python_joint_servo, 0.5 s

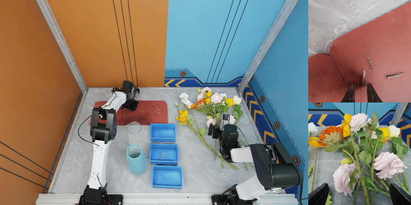R joints 3 90 20 45 11 2, 380 -314 84, 90 -14 -41, -13 -99 6, 94. L joints -9 142 119 -47 6 16, 549 203 24, 32 -15 -94, -44 -90 -1, 20. Camera -121 55 900, 63 1 -77, 0 -100 -1
right.servo_j([0.055, 1.580, 0.355, 0.786, 0.192, 0.034])
right.gripper.move(0.094)
left.servo_j([-0.158, 2.477, 2.074, -0.823, 0.102, 0.286])
left.gripper.move(0.020)

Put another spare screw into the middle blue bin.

left.servo_j([-0.157, 2.497, 2.069, -0.817, 0.106, 0.285])
left.gripper.move(0.015)
